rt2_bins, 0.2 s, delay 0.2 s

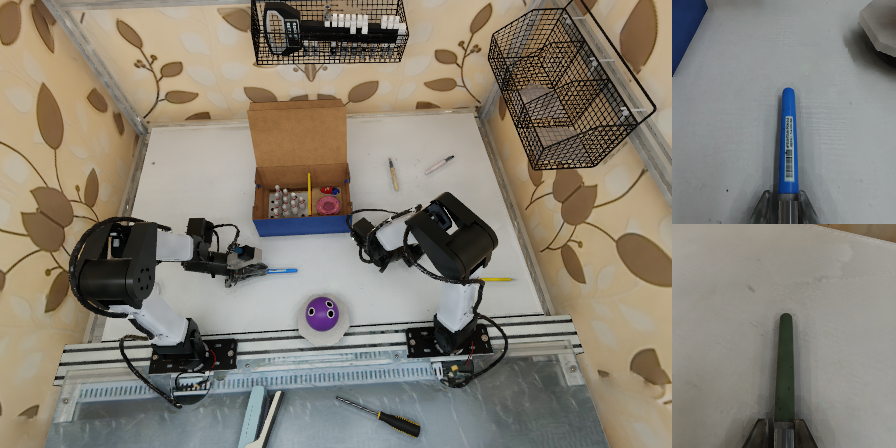R 273 -292 12, 44 -76 -49, -87 -49 -1, 16. L 207 151 12, -1 -87 -50, -100 2 -1, 16. Camera -141 -33 889, 48 -2 -88, -6 -100 -1

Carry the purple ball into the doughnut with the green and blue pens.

0 128 128 128 128 129 127 233 128 128 128 127 129 128 233
